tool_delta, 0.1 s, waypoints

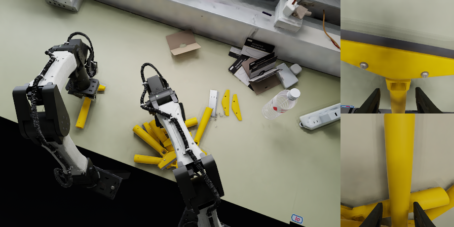R 12 889 182, 18 98 1, 97 -18 18, 42. L -319 909 274, -7 96 -26, 98 2 -20, 50. Camera 932, 0 97 22, 100 0 0

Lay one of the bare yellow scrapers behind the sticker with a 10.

R503501501500501501458 L497499479500500499501
